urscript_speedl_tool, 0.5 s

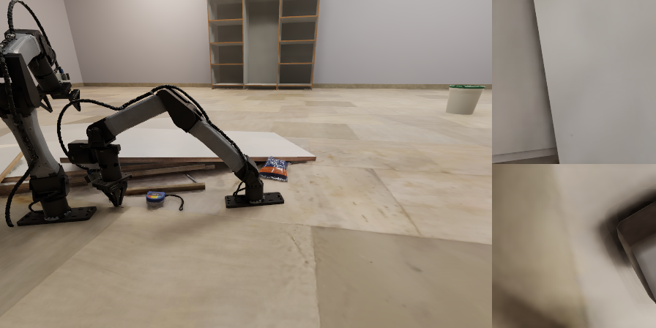R -429 413 714, -1 100 -1, 37 1 93, 9. L -672 135 920, -6 89 44, 99 -1 16, 93. Camera 430, 0 36 93, 100 1 0

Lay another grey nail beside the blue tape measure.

speedl(in_tool([-0.002, 0.002, -0.055, 0.00, 0.00, 0.00]), a=5) # right
rq_move(232) # right
speedl(in_tool([0.000, 0.000, 0.000, 0.00, 0.00, 0.00]), a=5) # left
rq_move(0) # left
